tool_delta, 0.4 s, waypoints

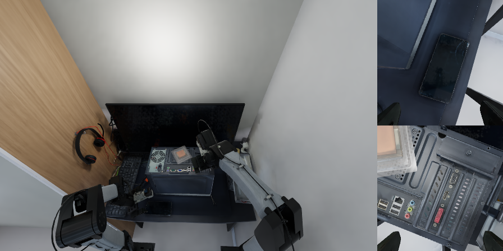R 66 644 376, -13 92 36, 94 0 34, 92. L -255 860 265, 51 85 15, 31 -1 -95, 90. Camera 984, -1 71 70, 100 2 0

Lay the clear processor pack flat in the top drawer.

R601419552504496485501 L500500500500500500501
